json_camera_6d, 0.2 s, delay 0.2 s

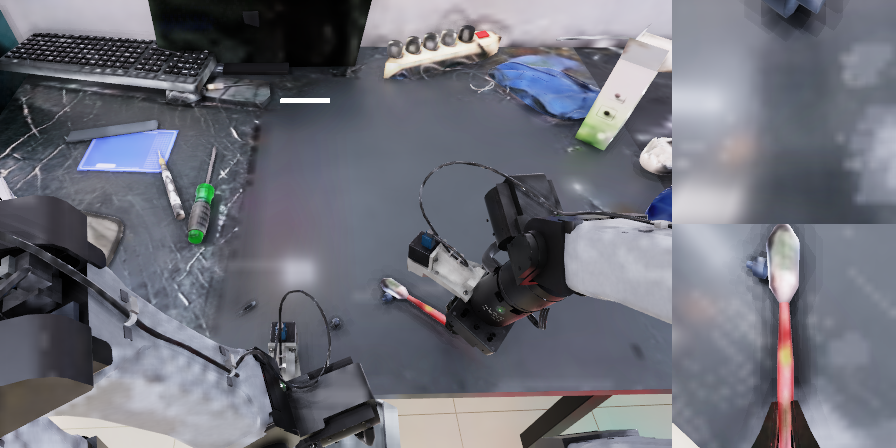R 157 130 605, -26 45 85, 63 -59 51, 10. L -66 251 593, -4 33 94, 100 1 4, 33. Camera 571, 2 -64 -77
{"right": {"position": [0.157, 0.130, 0.605], "rotation": [-0.729, -0.671, 0.133, 0.632, -0.586, 0.507], "gripper": 0.010}, "left": {"position": [-0.066, 0.251, 0.593], "rotation": [-0.005, -0.945, 0.328, 0.999, 0.008, 0.038], "gripper": 0.033}}

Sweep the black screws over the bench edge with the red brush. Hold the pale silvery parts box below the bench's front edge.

{"right": {"position": [0.132, 0.167, 0.579], "rotation": [-0.822, -0.567, 0.061, 0.481, -0.632, 0.607], "gripper": 0.005}, "left": {"position": [-0.066, 0.251, 0.593], "rotation": [-0.005, -0.945, 0.328, 0.999, 0.007, 0.038], "gripper": 0.000}}
